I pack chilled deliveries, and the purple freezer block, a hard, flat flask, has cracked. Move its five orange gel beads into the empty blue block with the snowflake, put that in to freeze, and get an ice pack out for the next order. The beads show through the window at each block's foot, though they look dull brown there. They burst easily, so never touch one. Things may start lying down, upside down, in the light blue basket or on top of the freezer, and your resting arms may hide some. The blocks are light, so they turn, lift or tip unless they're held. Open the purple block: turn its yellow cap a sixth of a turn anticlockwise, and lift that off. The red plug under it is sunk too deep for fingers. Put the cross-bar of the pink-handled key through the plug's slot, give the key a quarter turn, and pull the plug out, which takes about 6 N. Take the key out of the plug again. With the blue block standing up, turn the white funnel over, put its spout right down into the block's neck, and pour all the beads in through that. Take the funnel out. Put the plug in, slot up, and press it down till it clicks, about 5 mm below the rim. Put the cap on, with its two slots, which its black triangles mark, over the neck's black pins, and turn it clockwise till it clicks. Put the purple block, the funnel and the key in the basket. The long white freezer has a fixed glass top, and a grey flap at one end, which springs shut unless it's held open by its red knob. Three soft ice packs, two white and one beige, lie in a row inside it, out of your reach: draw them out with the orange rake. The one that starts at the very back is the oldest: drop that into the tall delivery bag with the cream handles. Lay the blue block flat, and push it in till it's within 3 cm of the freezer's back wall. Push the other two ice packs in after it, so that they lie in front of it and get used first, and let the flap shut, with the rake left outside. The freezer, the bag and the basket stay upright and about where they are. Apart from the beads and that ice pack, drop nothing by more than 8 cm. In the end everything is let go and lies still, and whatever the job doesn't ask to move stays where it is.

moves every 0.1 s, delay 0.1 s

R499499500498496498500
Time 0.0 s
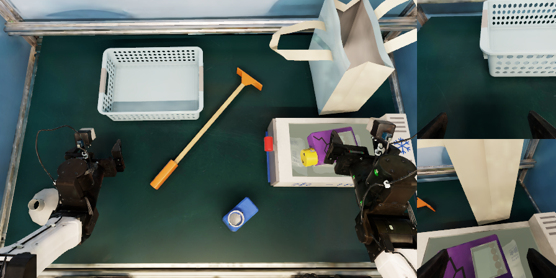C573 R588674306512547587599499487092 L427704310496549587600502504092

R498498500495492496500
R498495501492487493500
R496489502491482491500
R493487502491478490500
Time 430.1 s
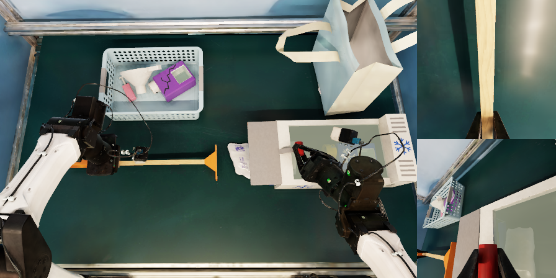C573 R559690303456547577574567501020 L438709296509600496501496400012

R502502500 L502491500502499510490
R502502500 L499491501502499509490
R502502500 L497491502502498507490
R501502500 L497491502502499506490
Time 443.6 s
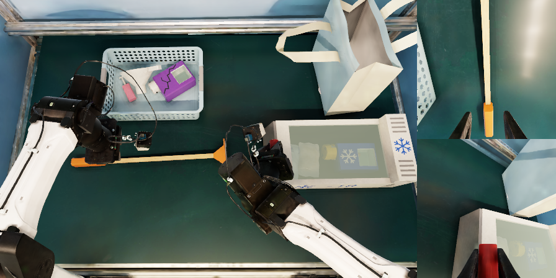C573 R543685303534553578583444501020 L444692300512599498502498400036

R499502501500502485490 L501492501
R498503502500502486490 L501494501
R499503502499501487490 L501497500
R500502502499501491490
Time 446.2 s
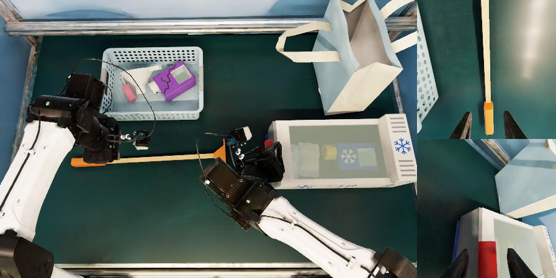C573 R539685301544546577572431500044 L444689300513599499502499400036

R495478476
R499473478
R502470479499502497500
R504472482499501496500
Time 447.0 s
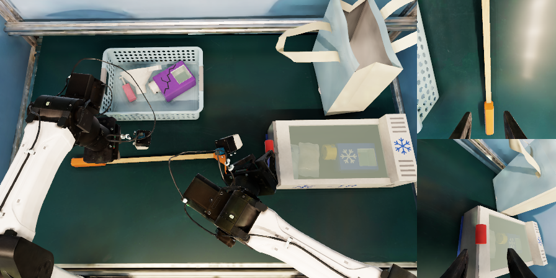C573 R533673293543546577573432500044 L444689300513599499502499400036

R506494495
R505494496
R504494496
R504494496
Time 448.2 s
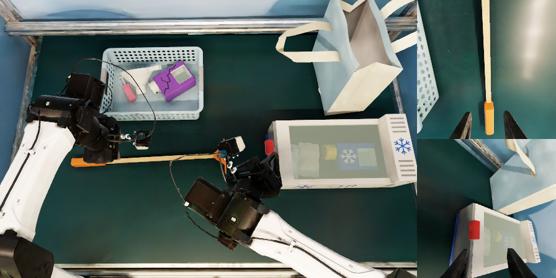C573 R535671292544545577571430500044 L444689300513599499502499400036

hold
hold
hold
hold
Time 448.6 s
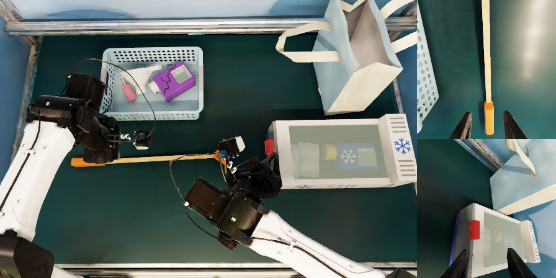C573 R535671292544545577571430500044 L444689300513599499502499400036

hold
hold
hold
hold
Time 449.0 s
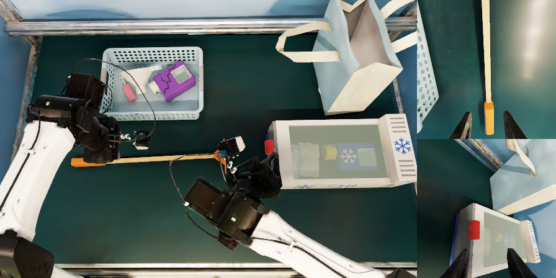C573 R535671292544545577571430500044 L444689300513599499502499400036

done
